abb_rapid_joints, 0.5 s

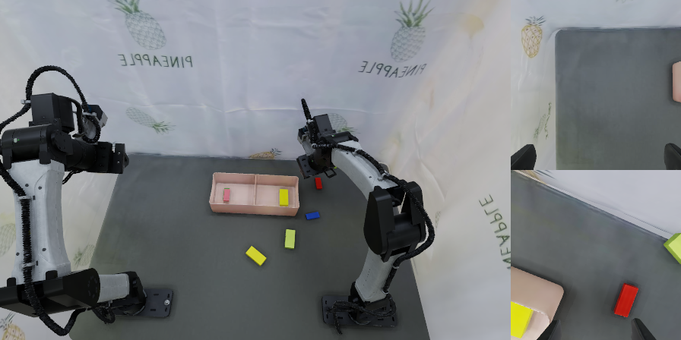R joints 18 107 84 -48 0 -6, 405 -182 97, 30 10 -95, 39 -92 3, 50. L joints 13 77 99 -85 7 12, 275 353 307, 46 -1 -89, -1 -100 1, 93. Camera -117 -14 926, 52 1 -85, 4 -100 2
T_ROB_R: MoveAbsJ [17.6,107.5,83.8,-47.7,0.0,-5.8], vmax, fine, tool0;
T_ROB_R: g_MoveTo 50.2;
T_ROB_L: MoveAbsJ [12.5,77.3,99.1,-84.7,6.6,11.7], vmax, fine, tool0;
T_ROB_L: g_MoveTo 93.1;

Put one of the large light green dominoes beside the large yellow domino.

T_ROB_R: MoveAbsJ [-0.4,110.3,83.6,-39.0,-26.1,-43.3], vmax, fine, tool0;
T_ROB_R: g_MoveTo 51.0;
T_ROB_L: g_MoveTo 94.0;
